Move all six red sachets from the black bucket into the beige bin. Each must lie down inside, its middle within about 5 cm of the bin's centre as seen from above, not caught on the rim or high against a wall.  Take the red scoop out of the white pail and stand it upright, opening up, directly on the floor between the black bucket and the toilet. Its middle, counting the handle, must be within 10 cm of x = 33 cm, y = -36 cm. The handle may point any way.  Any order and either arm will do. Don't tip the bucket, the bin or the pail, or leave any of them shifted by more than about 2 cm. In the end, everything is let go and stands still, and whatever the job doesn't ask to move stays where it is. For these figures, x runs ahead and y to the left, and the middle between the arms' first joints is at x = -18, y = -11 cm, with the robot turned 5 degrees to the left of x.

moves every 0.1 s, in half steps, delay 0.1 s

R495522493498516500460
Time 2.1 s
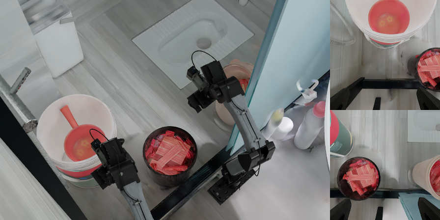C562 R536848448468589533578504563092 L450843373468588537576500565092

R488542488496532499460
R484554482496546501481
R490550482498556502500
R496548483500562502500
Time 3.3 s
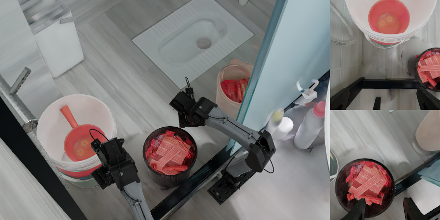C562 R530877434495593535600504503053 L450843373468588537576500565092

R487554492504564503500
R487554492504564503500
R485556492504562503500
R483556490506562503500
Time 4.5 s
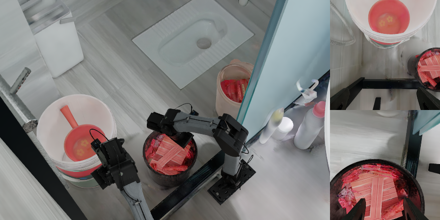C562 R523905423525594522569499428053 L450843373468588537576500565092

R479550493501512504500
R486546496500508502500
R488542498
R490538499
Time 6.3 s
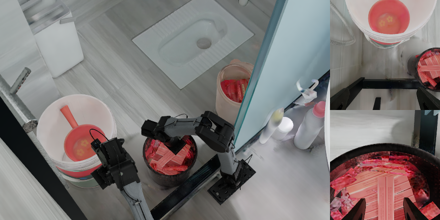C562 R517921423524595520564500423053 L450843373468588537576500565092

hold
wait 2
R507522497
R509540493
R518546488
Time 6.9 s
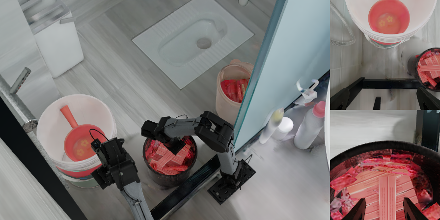C562 R517923423523595521564502423053 L450843373468588537576500565092

R513538494
R506530499
R502524502
R504516501
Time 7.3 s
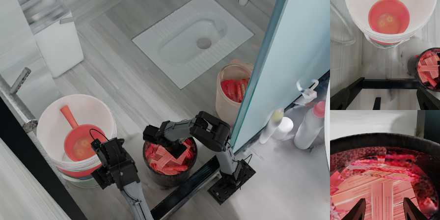C562 R518930422523595521564501423053 L450843373468588537576500565092

R504514503
R501514504
R501516504
R501516506
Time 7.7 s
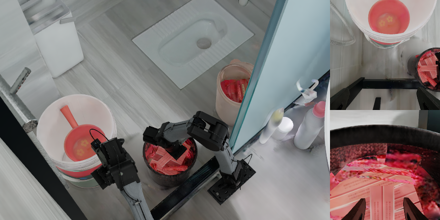C562 R518933422523595521564501423052 L450843373468588537576500565092

R501514506
R503514507
R503514505
R503514505
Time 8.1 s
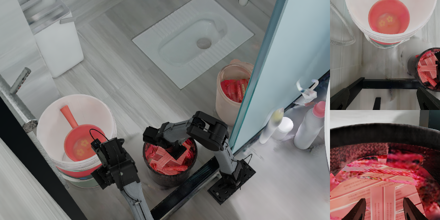C562 R518933422523595521564502423052 L450843373468588537576500565092

R504514503
R504514503
R504514503
R504514503
R504514503
R504514503
R504514503
R504514503
R504514503
R504514503
R504514503498500500470
R504512503498500500470
R507514497496500499486
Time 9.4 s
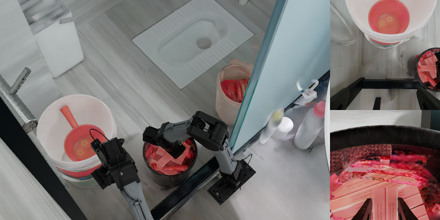C562 R518933423523595523564503423034 L451843373468588537576500565092

R507514497496500499491
R507514497496500499491
R507514497494500499491
R507514497
R507514497
R504494499499500506490
R504476499500500512490
R505436497506500525490
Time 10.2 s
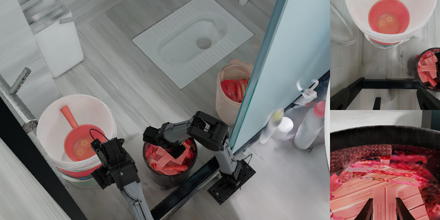C562 R518933423522595523564504423032 L451843373468588537576500565092

R502396498513500536490
R493362505515500537490
R493352505512500528490
R504362517508500517490
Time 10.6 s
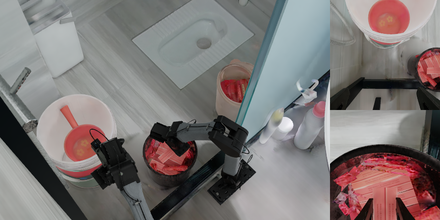C562 R519919422509596528562517424032 L451843373468588537576500565092

R497360536510502518490
R512388554514506504490
R530416569514508490490
R537442568515508482490
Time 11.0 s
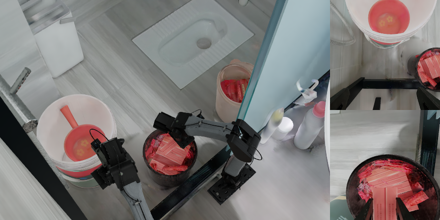C562 R522902425508595530559520422032 L451843373468588537576500565092

R542450575515508478490
R547454578516508474490
R553450584518508474490
R537458566515504482490
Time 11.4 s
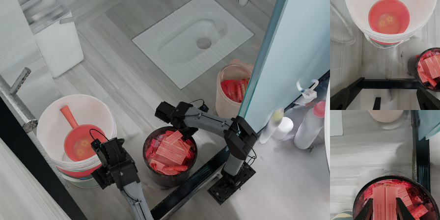C562 R529897434522592533556516419032 L451843373468588537576500565092

R541458565513504480490
R547456569514506476490
R557452581514510472490
R542458563513506478490
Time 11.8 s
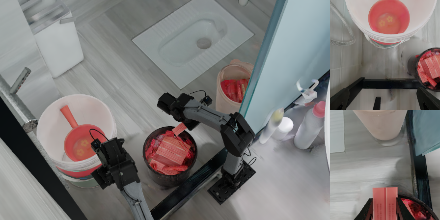C562 R536893443534587535554513417032 L451843373468588537576500565092

R543458563513506478490
R551456568512508475490
R561454580512512471490
R565454582513512467490
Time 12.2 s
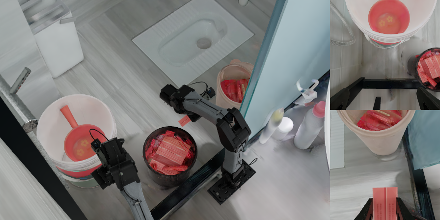C562 R544890452546581536550510414032 L451843373468588537576500565092

R563454582513512467490
R562454576512512469490
R546458557512508475490
R541460550511506479490
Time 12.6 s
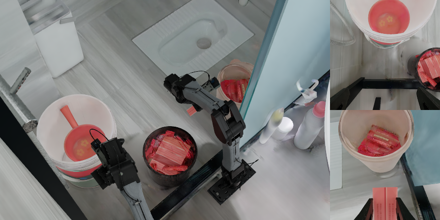C562 R552887462561572534544505410032 L451843373468588537576500565092

R538462546511506481490
R538464546509506483490
R535466539507506483490
R529468535506504485490
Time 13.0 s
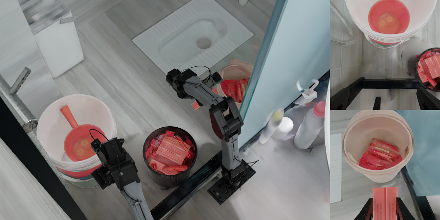C562 R557884467567566534541505409032 L451843373468588537576500565092

R526470530508504487490
R526470528508504489490
R526470528505504491490
R524470528505504491490
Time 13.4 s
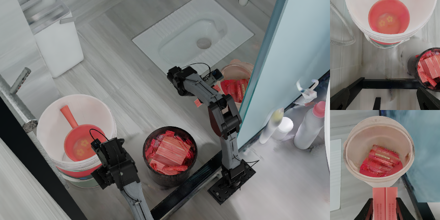C562 R559883470571562533540504408032 L451843373468588537576500565092

R523472525505504491490
R519476519505502493490
R516476514505502495490
R514476512505502497490
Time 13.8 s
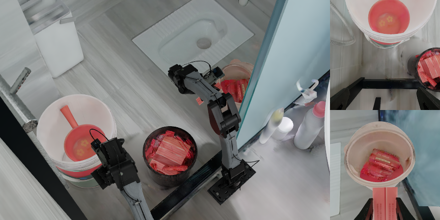C562 R561882472573560533538503408032 L451843373468588537576500565092

R514478512
R514478512
R514478512
R511482510
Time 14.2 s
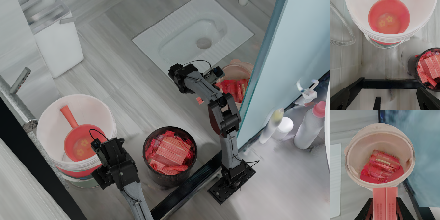C562 R561882473574559533538504408032 L451843373468588537576500565092

R505488507
R502494502
hold
hold
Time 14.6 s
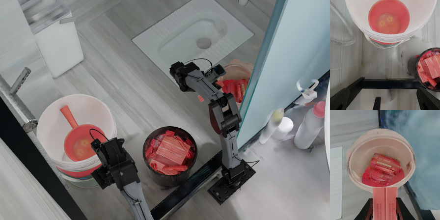C562 R562880474574558533538505408032 L451843373468588537576500565092

hold
R528500514503504494490
R555502526506508489490
R572504535507510483490
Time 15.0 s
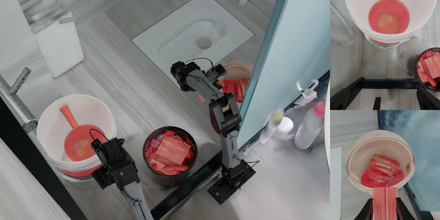C562 R565879475575557533536505407032 L451843373468588537576500565092

R576510533503510478490
R576516531499508476490
R577518527497508475490
R577524525496508475490
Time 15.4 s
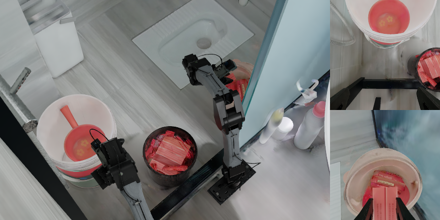C562 R577879482582549531530510405032 L451843373468588537576500565092

R577530525496510475490
R564532517493508477490
R546554507490506482490
R526568500489504490490
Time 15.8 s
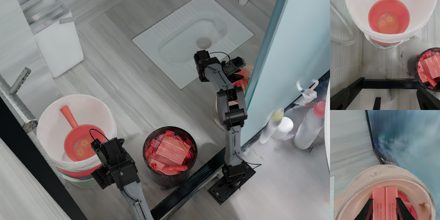C562 R589881488588540526524510404032 L451843373468588537576500565092

R519576497489504494490
R513568496490504497490
R510558497492504503490
R506550499493502509490
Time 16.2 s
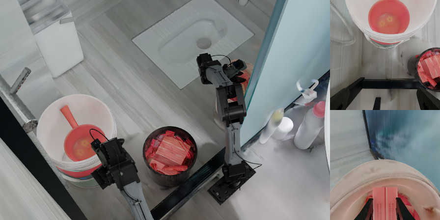C562 R592890489590538523522506403032 L451843373468588537576500565092

R504546501494502513490
R500544500494502515490
R498544502494502513490
R495542503496502514490
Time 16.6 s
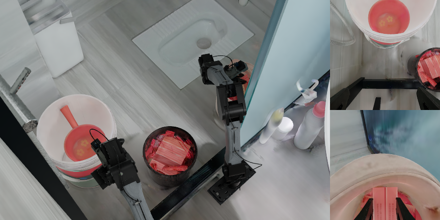C562 R593894489589541520520504402032 L451843373468588537576500565092

R495536505498502514490
R497530508500502516490
R497526508500502514490
R495522507500502512490
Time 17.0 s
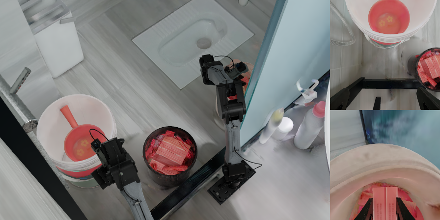C562 R594898489587545518519503402032 L451843373468588537576500565092

R493518505501500508490
R493516503501500508490
R494514501499500506490
R494514501
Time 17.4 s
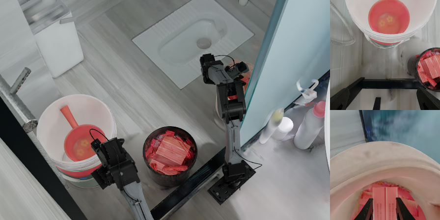C562 R594899490586547518519503402032 L451843373468588537576500565092

R496512501
R496508501
R498504502
hold
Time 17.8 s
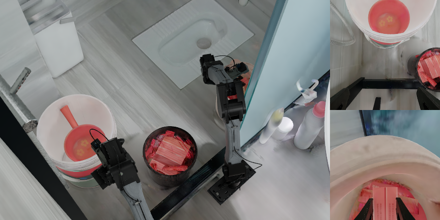C562 R593901489585549517519503402032 L451843373468588537576500565092

hold
hold
hold
R500486502506500501514
R498472502508500501511
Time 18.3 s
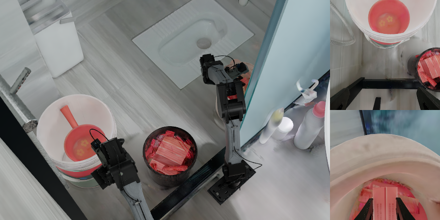C562 R593901490585549518519503402034 L451843373468588537576500565092

R488458486510498501507
R478442471512496502500
R460434454512492504500
R440436441509486505500
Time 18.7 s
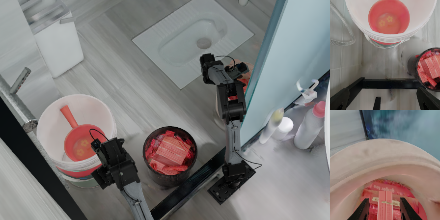C562 R592898489585549520519506402043 L451843373468588537576500565092

R447456450505488505500
R442474453501486506500
R442486453497484506500
R436488452495482507500
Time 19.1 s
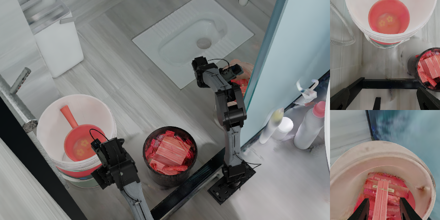C562 R583892483582550527526508404043 L451843373468588537576500565092

R453484463497488506500
R464484467499490506500
R468486467499492506500
R466486467499490506500
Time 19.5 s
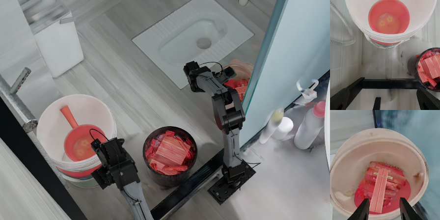C562 R576892480579553531533506406043 L451843373468588537576500565092

R470486467499492504500
R476488468499492504500
R480488471499494504500
R482488473500494502500
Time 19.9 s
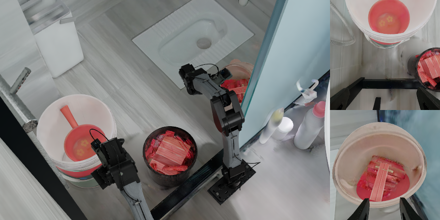C562 R571891478576555534537506407043 L451843373468588537576500565092

R484486473500494502500
R484486473500494502500
R488486474
R493488477
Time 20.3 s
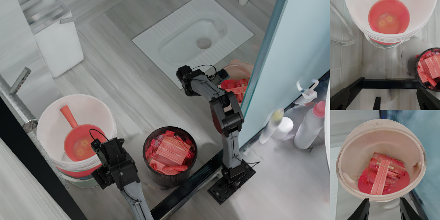C562 R568891477575556536539506408043 L451843373468588537576500565092

R497488479
R499488480
R499488480
R499488480
